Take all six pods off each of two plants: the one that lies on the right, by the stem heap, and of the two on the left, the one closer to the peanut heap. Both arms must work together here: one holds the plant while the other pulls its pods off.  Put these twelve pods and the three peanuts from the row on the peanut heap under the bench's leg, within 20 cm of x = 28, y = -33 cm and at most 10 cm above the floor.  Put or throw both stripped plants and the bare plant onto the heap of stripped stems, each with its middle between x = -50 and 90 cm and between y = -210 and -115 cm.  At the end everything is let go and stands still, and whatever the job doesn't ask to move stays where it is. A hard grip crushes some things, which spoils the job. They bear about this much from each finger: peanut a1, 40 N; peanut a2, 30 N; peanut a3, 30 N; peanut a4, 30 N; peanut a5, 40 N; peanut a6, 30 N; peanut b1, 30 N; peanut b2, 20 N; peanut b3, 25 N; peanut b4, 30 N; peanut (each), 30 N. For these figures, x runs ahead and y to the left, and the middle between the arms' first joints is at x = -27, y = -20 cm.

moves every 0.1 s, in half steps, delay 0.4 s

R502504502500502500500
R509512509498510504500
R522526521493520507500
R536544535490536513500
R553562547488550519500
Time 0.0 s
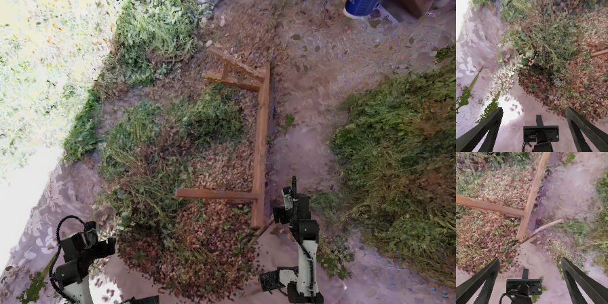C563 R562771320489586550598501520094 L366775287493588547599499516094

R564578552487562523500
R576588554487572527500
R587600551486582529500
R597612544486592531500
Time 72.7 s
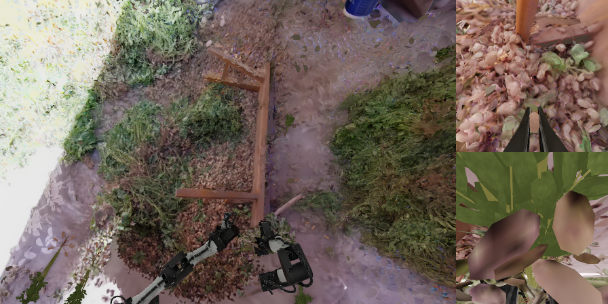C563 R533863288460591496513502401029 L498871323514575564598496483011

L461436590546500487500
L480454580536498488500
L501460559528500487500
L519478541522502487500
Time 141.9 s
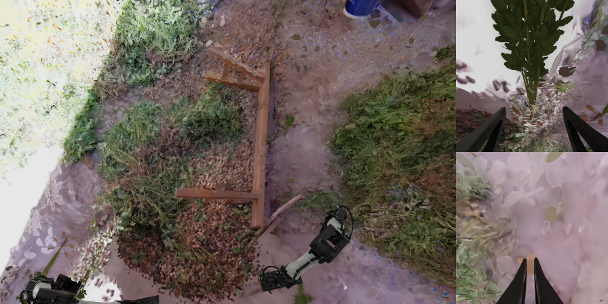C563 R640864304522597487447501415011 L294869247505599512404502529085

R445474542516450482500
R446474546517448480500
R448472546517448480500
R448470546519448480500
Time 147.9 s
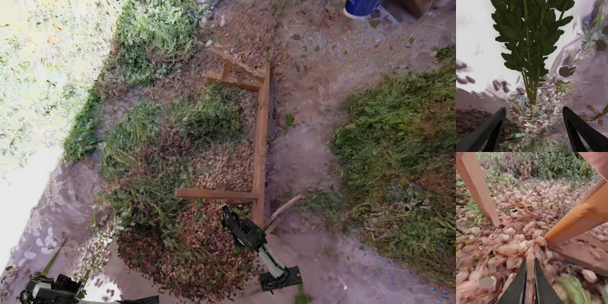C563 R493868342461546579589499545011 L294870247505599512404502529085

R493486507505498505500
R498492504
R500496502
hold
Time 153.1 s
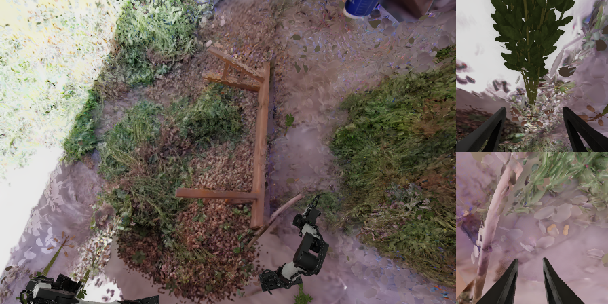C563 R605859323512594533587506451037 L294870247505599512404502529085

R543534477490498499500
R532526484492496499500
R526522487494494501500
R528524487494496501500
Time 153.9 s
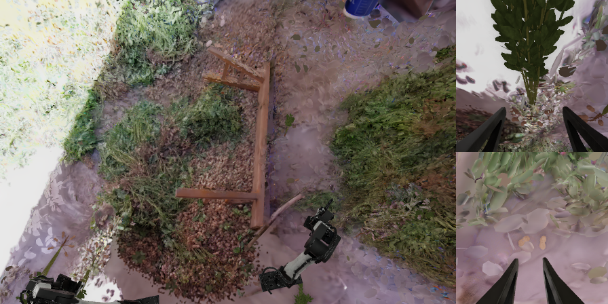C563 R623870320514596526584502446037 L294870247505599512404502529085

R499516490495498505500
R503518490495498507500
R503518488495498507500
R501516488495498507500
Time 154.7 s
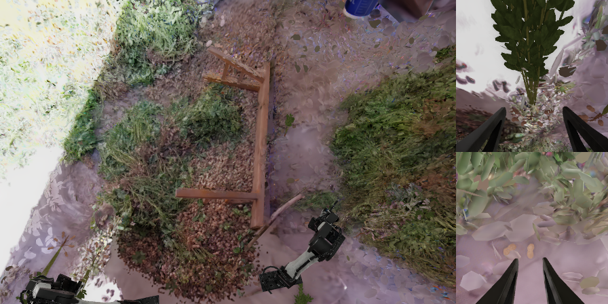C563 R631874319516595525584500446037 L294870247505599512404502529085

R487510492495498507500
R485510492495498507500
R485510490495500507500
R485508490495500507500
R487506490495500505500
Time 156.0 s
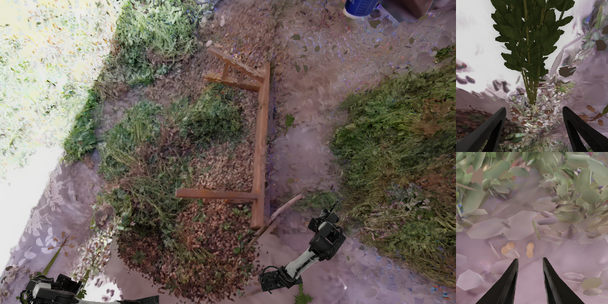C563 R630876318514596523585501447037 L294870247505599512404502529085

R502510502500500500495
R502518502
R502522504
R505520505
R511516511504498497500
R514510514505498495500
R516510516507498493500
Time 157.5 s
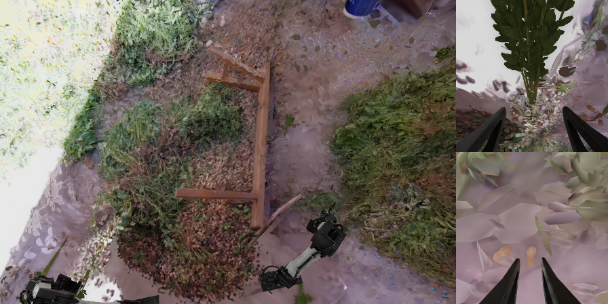C563 R629883316511597521585502447033 L294870247505599512404502529085

R505498507
R504500502
hold
R498502496
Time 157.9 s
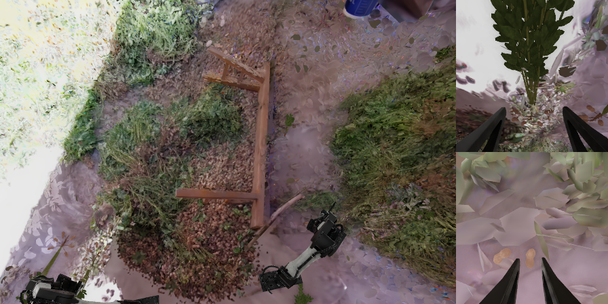C563 R630882317512597522585501448033 L294870247505599512404502529085

R497502496
R495504495
R497502496
R497502494
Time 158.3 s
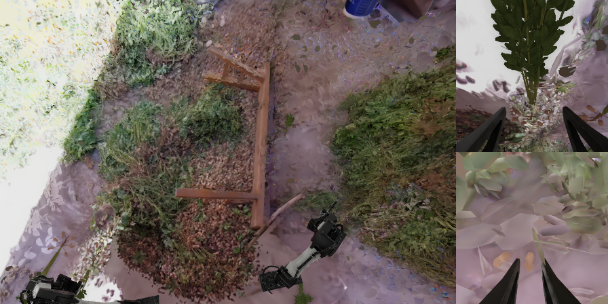C563 R631882319514596524585501448033 L294870247505599512404502529085

R497502494
R495504495
R495504495
R497502496
R498502496
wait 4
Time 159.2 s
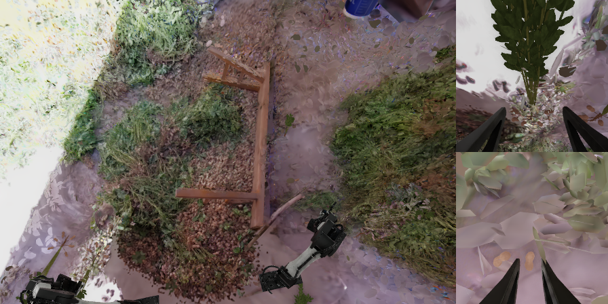C563 R631882318514596523585501448033 L294870247505599512404502529085

R500504500
R500508500
R498512500
R500512500
R500512500
R502510502
R502510502
R500500500
hold
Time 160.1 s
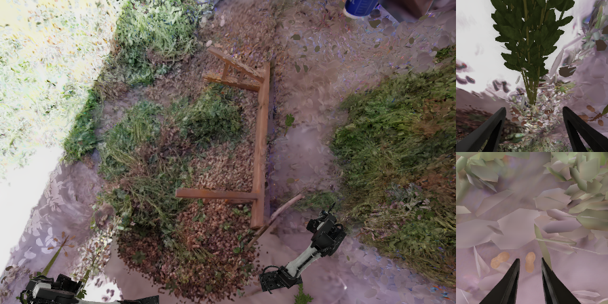C563 R630884318513597523585501448033 L294870247505599512404502529085

R500498500
R498496500
R498496498
R498494498
R498492498
R498490498
R498490498
R498490498498500502495
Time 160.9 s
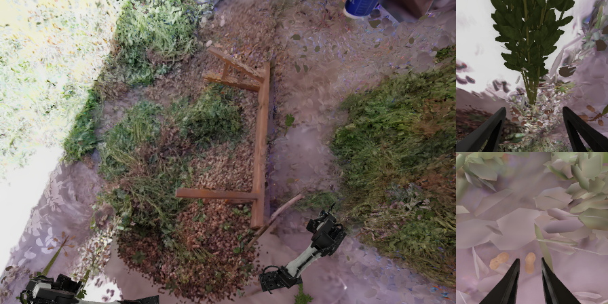C563 R630884318513596523585501448033 L294870247505599512404502529085

R498490498498500502495
R496490498500500502494
R500490500500500500494
R500490500500500500494
R500490502500500500494
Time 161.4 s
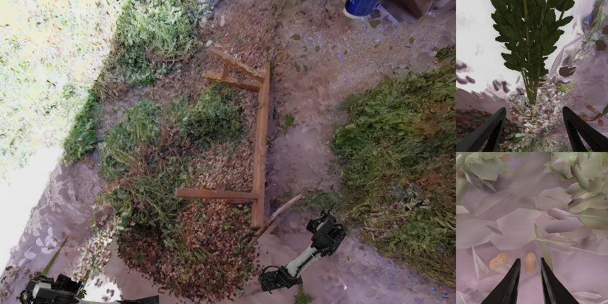C563 R630884318514596523585501448029 L294870247505599512404502529085

R500490502500500500494
R502490504502500500494
R503490504502500498494
R503494506502500498495
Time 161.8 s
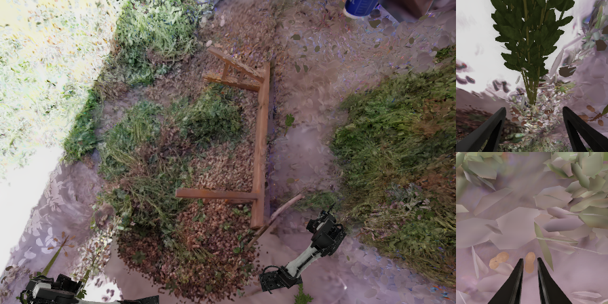C563 R630885317513597523585501448021 L294870247505599512404502529085

R503496504
hold
hold
hold
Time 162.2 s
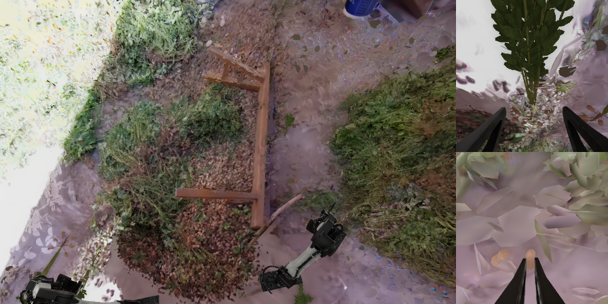C563 R630884317513597522585501448013 L294870247505599512404502529085

R498470504
R494442503
R473410507
R453398508
R443418503
R446446493493502505500
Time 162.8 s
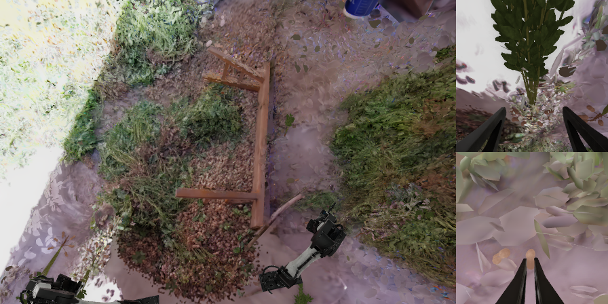C563 R630881317513597522585501448012 L294870247505599512404502529085

R466484482489504507500
R479504477489506507500
R490512481492504503500
R496510485494504501500
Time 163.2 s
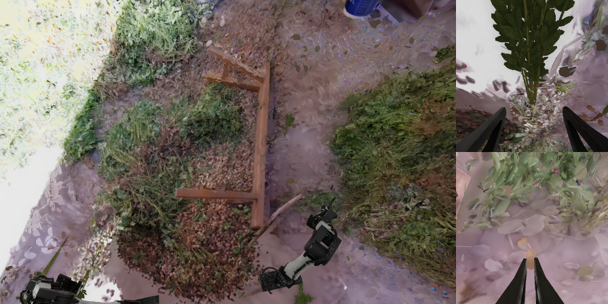C563 R625864321515595527586501450012 L294870247505599512404502529085

R497508490
R499506492
R501506492
R501504494
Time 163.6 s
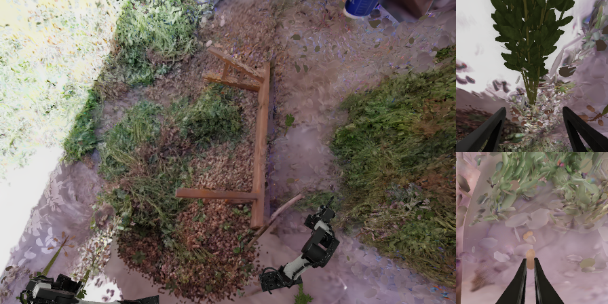C563 R621862320512596525586502449012 L294870247505599512404502529085

R500504496
R500504498
hold
hold
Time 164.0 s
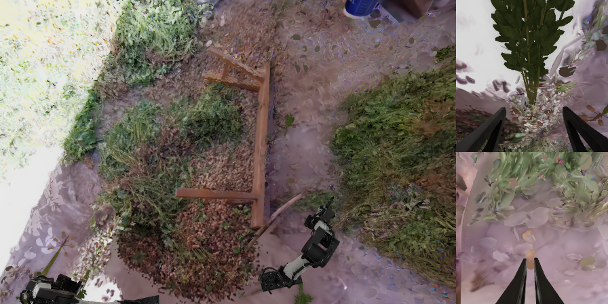C563 R621863319513596524585502448012 L294870247505599512404502529085

hold
R498504500
R498504500
R498504500
R498504498
hold
R498504498
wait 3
R490498501500498500500
R484492502502496500500
R463480506508492501500
R450462512512488499500
R441442521521486496500
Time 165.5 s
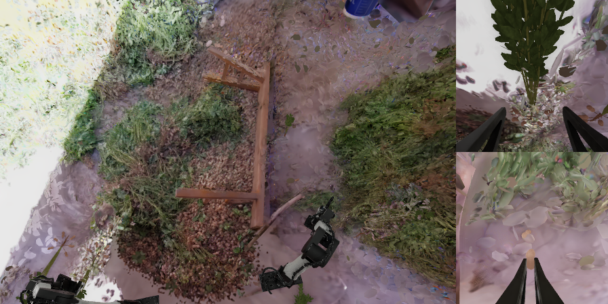C563 R621863319513596523585501447012 L294870247505599512404502529085

R439428535527486495500
R435428536529486497500
R433434536528486499500
R429440536530484500500
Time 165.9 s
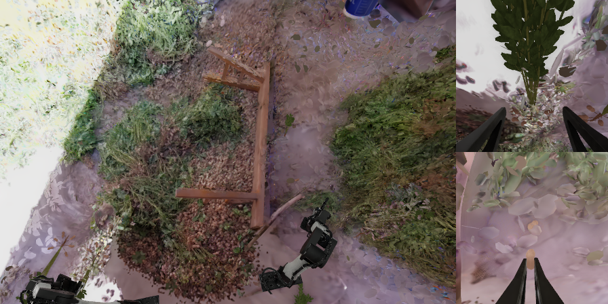C563 R614864316510597521587501451012 L294870247505599512404502529085

R427440533530484500500
R425442537530484502500
R426440541532486500500
R426442541534486502500
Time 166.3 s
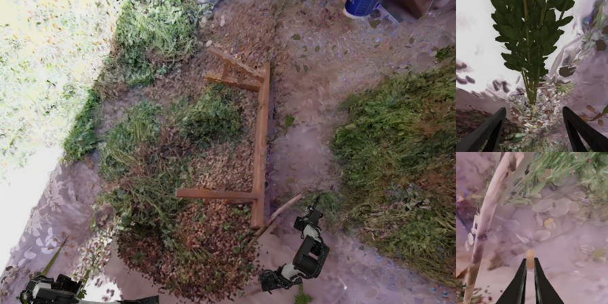C563 R602856318510595530591503459012 L294870247505599512404502529085

R425444539534486502500
R424446541534486502500
R422446543534484502500
R422448543534486502500
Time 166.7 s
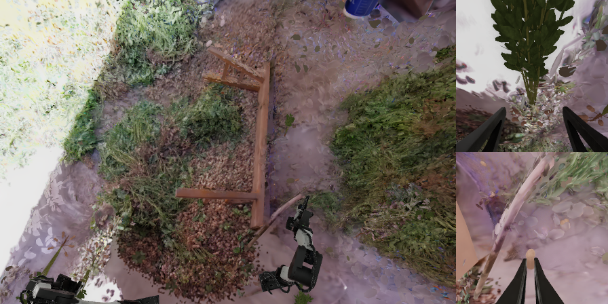C563 R589851319506593537595506469012 L294870247505599512404502529085

R424450543536486502500
R424452543536488500500
R426452543536488500500
R426452545538490501500
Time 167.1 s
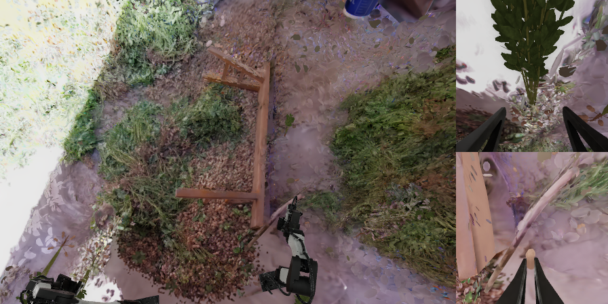C563 R576847321501589545598509480012 L294870247505599512404502529085

R426450547538490501500
R424452547540490501500
R424452549540492503500
R424456549540492503500
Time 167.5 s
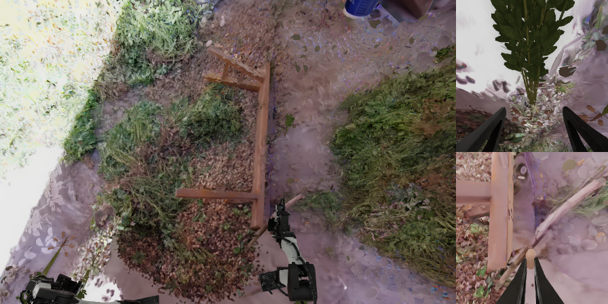C563 R561845322494585552599512492012 L294870247505599512404502529085

R421460551540492505500
R420468549538492505500
R420470547537492507500
R418470548537490507500
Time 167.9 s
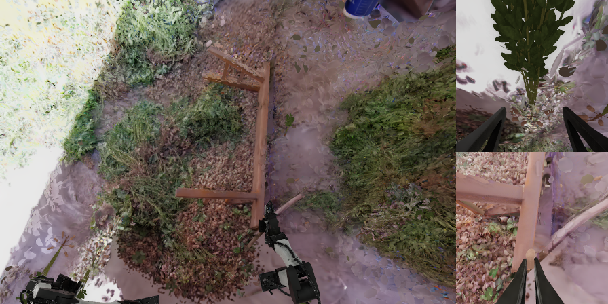C563 R549844323489581558599511503012 L294870247505599512404502529085

R415468550539490509500
R413470550539490509500
R409466551541490511500
R407464555543490513500
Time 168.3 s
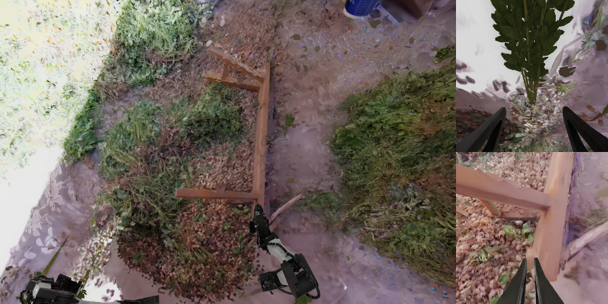C563 R536844325484575564599510513012 L294870247505599512404502529085

R402460559542490515500
R398454564544488517500
R391452565544488517500
R392456561544486517500
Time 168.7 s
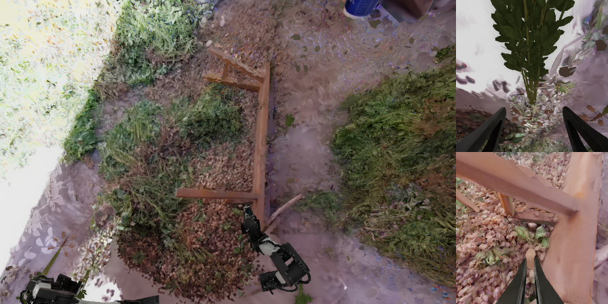C563 R523850326478570568597506525012 L294870247505599512404502529085

R392462557542486515500
R397466554542486515500
R397466552542486515500
R401470550540486515500
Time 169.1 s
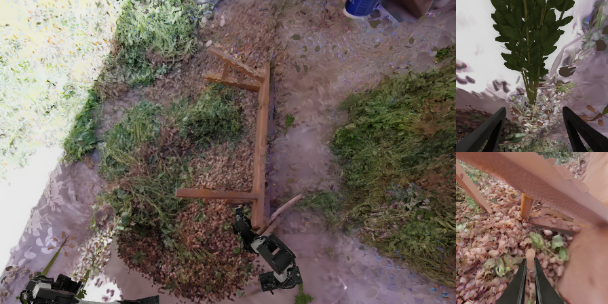C563 R512853328472565571595505532012 L294870247505599512404502529085

R403472551538486517500
R417476552534490516500
R431478552530492516500
R448472544527496513500
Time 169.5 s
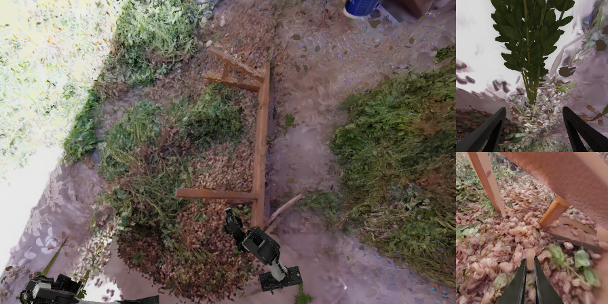C563 R499858331465558574591502541012 L294870247505599512404502529085

R459472541523498513500
R463472540521498513500
R467476540519498512500
R471476537519500512500
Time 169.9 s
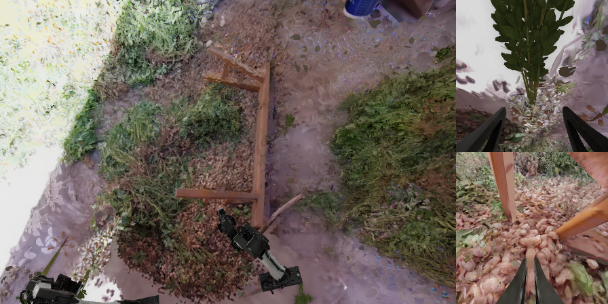C563 R488864335459551576588500547012 L294870247505599512404502529085

R474474535517500512500
R474474535517498512500
R476478535515498510500
R476484531515498510500
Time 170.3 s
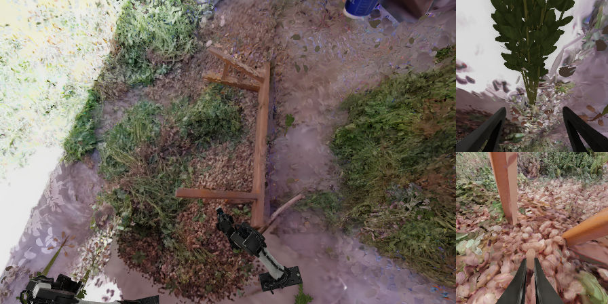C563 R485867337458549576588500548012 L294870247505599512404502529085

R479486528513498508500
R483484524511498507500
R485484520509498505500
R487484521509498505500
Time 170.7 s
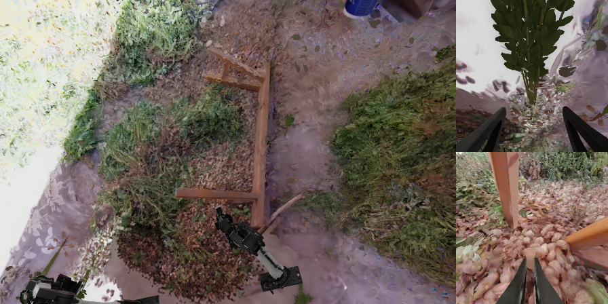C563 R483867339458547577588500548012 L294870247505599512404502529085

R487484521509498505500
R487484521509498505500
R488486517507498505500
R493486511505498505500
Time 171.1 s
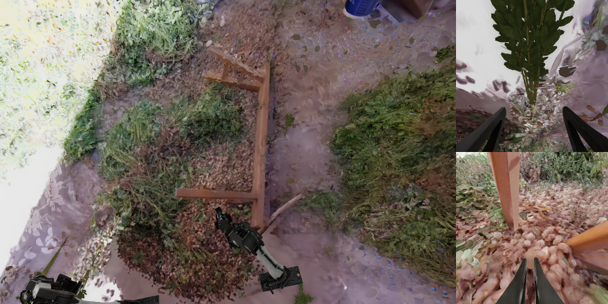C563 R482867340457545578588500548012 L294870247505599512404502529085

R493486507503498504500
R496486503
R494488503
R496488502
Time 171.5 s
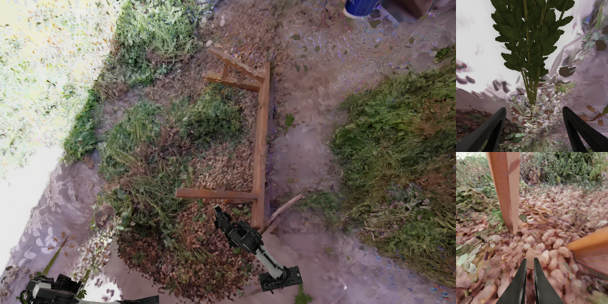C563 R482867342457543579588499548012 L294870247505599512404502529085

R496490502
R498492502
R498494502
R498494502
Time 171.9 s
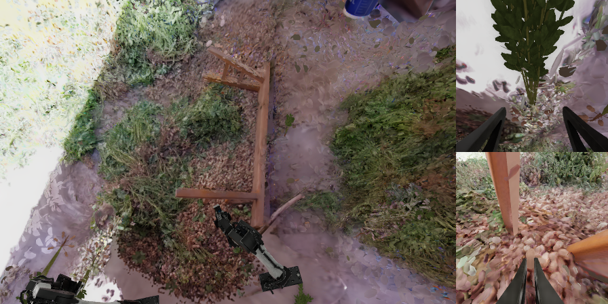C563 R481866342456542579587500549012 L294870247505599512404502529085

R498494502
R500494502
R500494502
R500494502
R498494502
R498494502
R498494502
R498494500
R498494500
R498494500
R498494502502500500520
R498492502502500500520
R500484496502500500511
R503478492
R513462477
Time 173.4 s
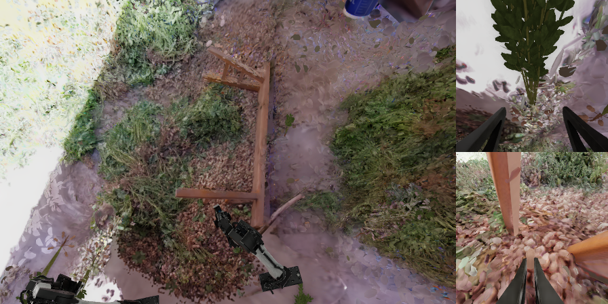C563 R481866342456542579587500549016 L294870247505599512404502529085

R525458463496502498500
R542456457492506497507
R551460460488512497507
R569474466480520496500
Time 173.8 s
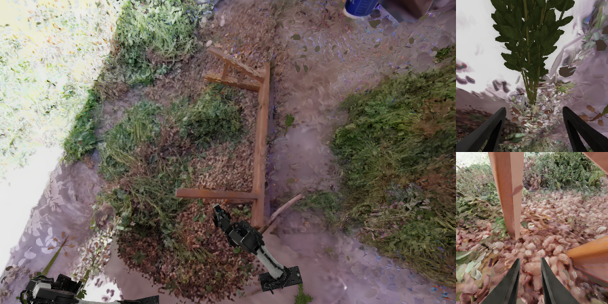C563 R481862343455540580587501549031 L294870247505599512404502529085

R582488472474526495500
R595500477470532494500
R605508481468536494500
R615516482466540494500
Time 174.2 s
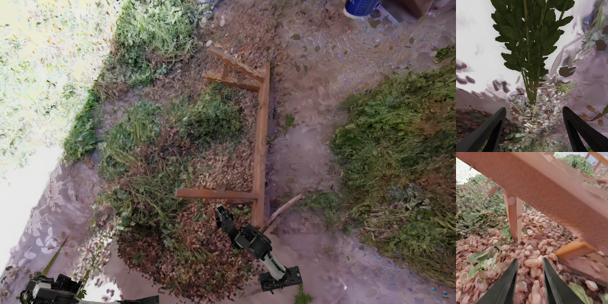C563 R484851340454537581587503548037 L294870247505599512404502529085

R615520480466540494500
R616522476465540494500
R618526474465540494500
R620530472463542493500
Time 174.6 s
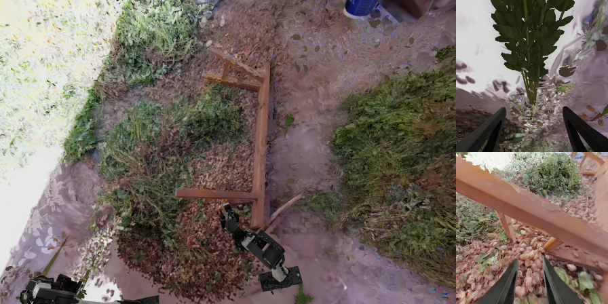C563 R494841338462542582592511537038 L294870247505599512404502529085

R621534468463542493500
R621540466461540493500
R621542462461540493500
R620546460460540495500
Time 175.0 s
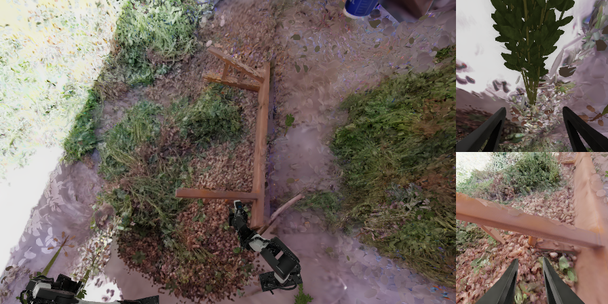C563 R508836338473549583596518520038 L294870247505599512404502529085

R614548457458538497500
R610552455458536497500
R606552454458536499500
R600550458460534501500
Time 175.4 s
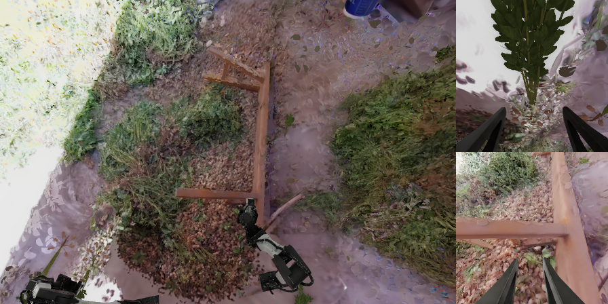C563 R523833338487558581597523499038 L294870247505599512404502529085

R596546459461534503500
R591542463463534506500
R586536468465532506500
R584536470467532506500
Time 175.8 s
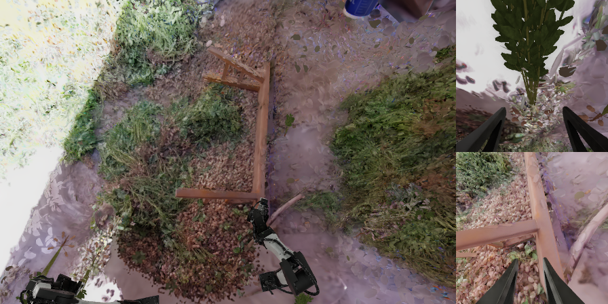C563 R537834337500566575595523480038 L294870247505599512404502529085

R582538470467532506500
R581548467465532508500
R579556465463530508500
R577566463461530507500
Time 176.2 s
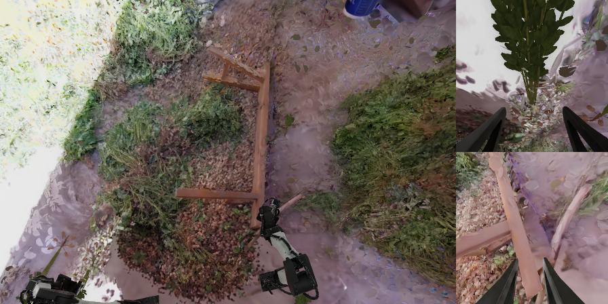C563 R555838334511576563588522457038 L294870247505599512404502529085

R575568461461530509500
R573568463461530509500
R571568464463530510500
R567570464463528510500
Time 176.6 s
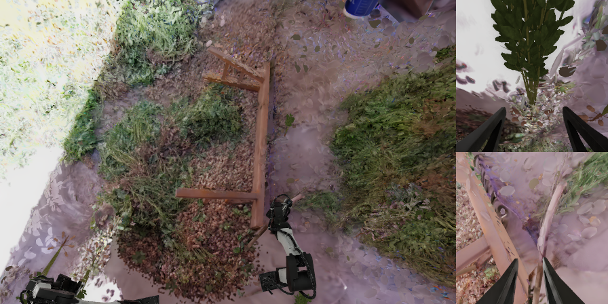C563 R569840334519582554578521441038 L294870247505599512404502529085

R565574460462528512500
R563576459464528512500
R562576457464528512500
R558578457464526512500
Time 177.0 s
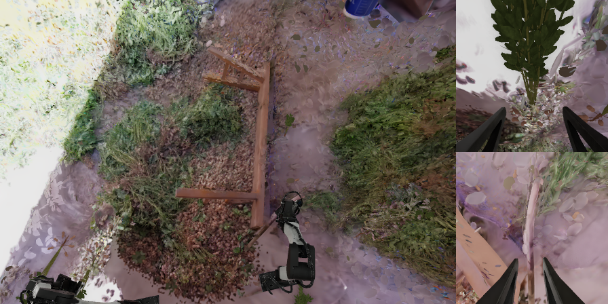C563 R582847333523588541566517427038 L294870247505599512404502529085

R558578457466526512500
R556578456471520511500
R556578454473514511500
R556578456477508509500
